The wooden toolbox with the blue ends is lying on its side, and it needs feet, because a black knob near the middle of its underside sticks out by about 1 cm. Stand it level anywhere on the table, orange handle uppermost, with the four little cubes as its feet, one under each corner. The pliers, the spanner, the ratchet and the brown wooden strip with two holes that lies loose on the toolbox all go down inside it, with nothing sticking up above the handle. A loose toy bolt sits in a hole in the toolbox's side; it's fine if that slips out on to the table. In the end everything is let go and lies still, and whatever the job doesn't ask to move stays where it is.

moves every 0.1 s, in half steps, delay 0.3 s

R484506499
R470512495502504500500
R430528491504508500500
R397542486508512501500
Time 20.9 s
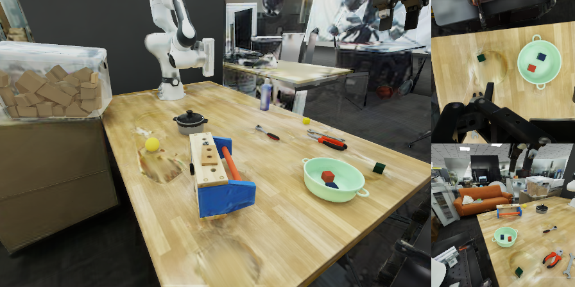C529 R602502381509597479409499459088e653420292

R365558481508514501500
R352568476510516501500
R346572475510518501500
R345572477508520503500
R345570479508522503500
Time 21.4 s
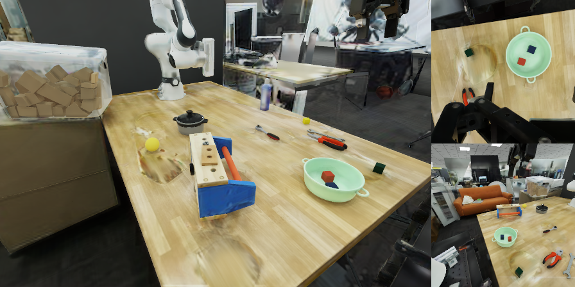C529 R587507379508598482407501463088e649420295

R343566483508522503500
R341562485508522503500
R337562487508520503500
R337564487508520503500
R338566491508520503500
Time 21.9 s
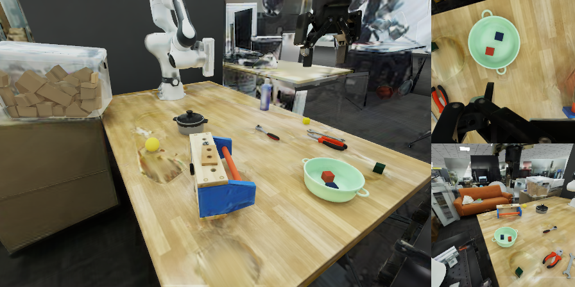C529 R558520374506599488404502473088e639421303

R340566493510520501500
R338566495510520501500
R336566495510520501500
R334568492510520503500
R344570495510518503500
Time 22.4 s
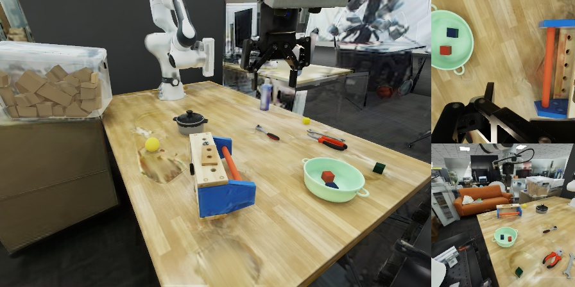C529 R529532369502600492401501484088e624426314

R354572496508516503500
R387568502506514501500
R415566508506510501500
R449550513504508500500
R472538517504506500500
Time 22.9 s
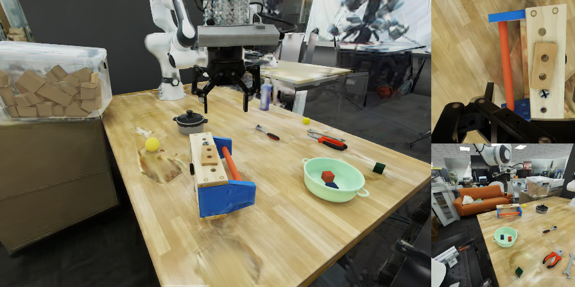C529 R502544365500600497400500494088e607437322

R487518515
R493506513
R495500510
R495498508
R497500508
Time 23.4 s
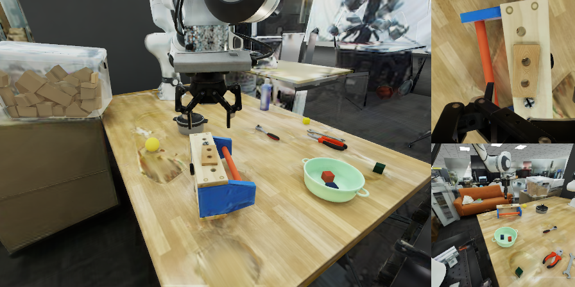C529 R495553365500600497400500497088e599444325

R497502506
R498502504
R498502504
hold
hold
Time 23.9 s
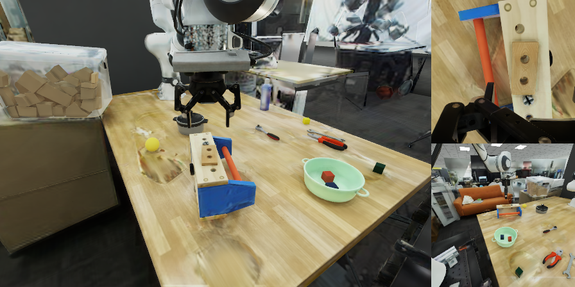C529 R494553366500600499400500498088e599444325

hold
hold
hold
hold
R500508498500498500473
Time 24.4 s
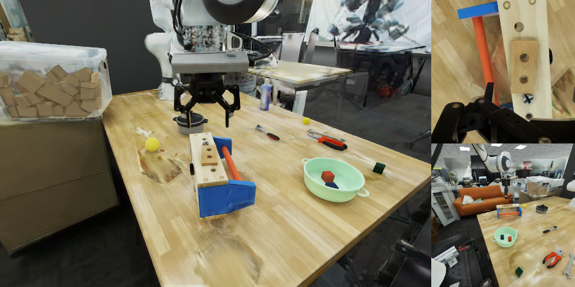C529 R494553366500600499400500498088e598445325

R500518500500498500473
R500540500500498500475
R498558500500496500486
R500570500500496500495
R502574500
R504566500
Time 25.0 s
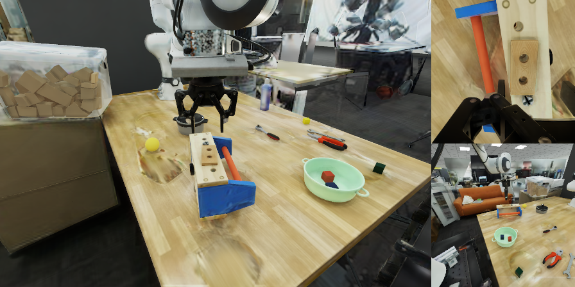C529 R493556367500600500400500498063e597446326

R506556499
R508540497
R510528497
R510514497
R511508495
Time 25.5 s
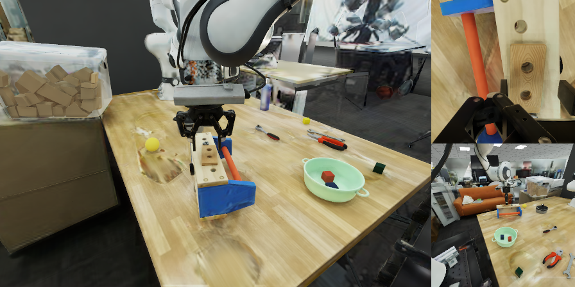C529 R493568367500600499400500497061e594451328

R513502495
R513502495
R513502495
R513502495
R513502495500498500460
R513502495500498500460
R512500497500498500460
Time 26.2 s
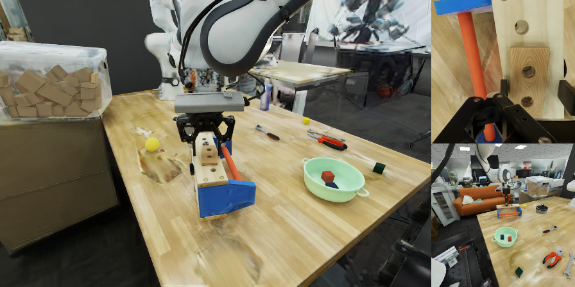C529 R493571367500600499400500497061e593452328

R510496497500500500460
R508500497500500500461
R508500497500500498461
R508500497500500498461
R506500499
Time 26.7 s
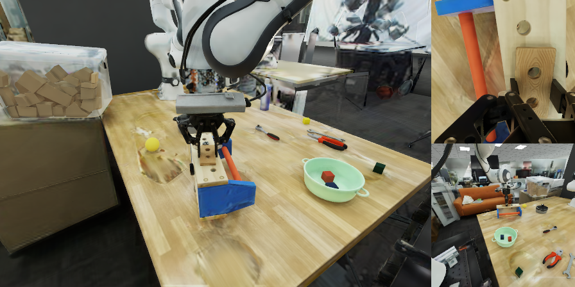C529 R493572367499600500400499497040e593452328

R504500498
hold
hold
hold
hold
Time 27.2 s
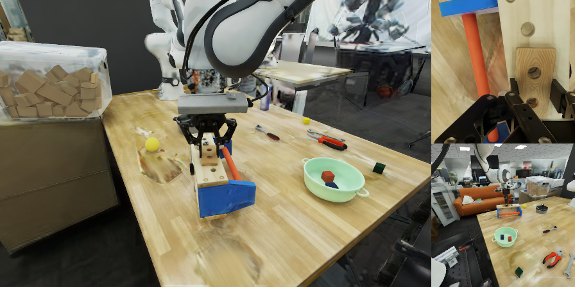C529 R494572366500600500400500497040e594451328

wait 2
R502490498
R506482497
R522460496498488500490
R536438497498476500490
R566438500498450500490
R592446503498430500490
R616486501498410500490
R630520502498400502490
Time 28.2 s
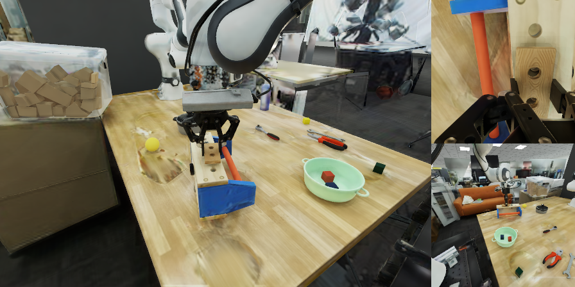C529 R497569366500600501401500489040e596448327

R632548502500392504490
R630562502499388506490
R616568503499396506490
R602568504499404506490
R570568503501428506490
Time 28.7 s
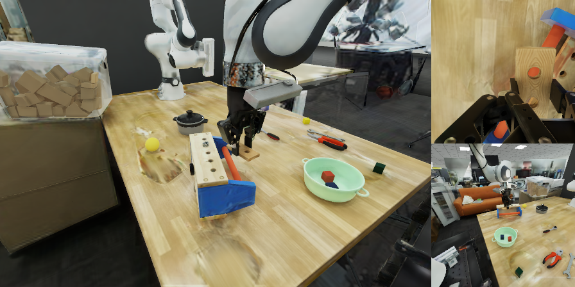C529 R518571368502600499423501437040e607440328

R540570502501448508490
R508566503501468508490
R487566505499482508490
R475560512499490508490
R470552515501496508490
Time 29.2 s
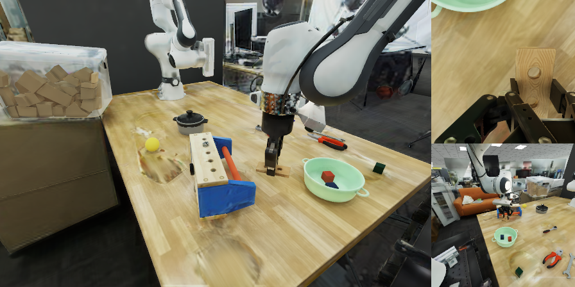C529 R538586367503600499462501407040e611439332

R468542517501496506490
R466534519501498506490
R462524519503498506490
R462518521503500506490
R464514519503500506490
